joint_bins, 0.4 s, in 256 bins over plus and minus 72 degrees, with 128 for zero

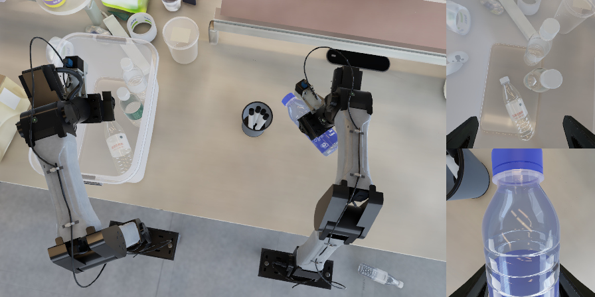R joints 0 114 100 -69 -11 -45, 408 -199 123, 11 19 -98, 71 -70 -5, 66. L joints 29 83 90 -69 12 14, 313 363 265, 51 4 -86, 19 -98 7, 92. Camera 60 -4 1064, 24 4 -97, 17 -98 0

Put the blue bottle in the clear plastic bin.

156 114 112 135 126 133 162 128 128 128 128 128 128 255
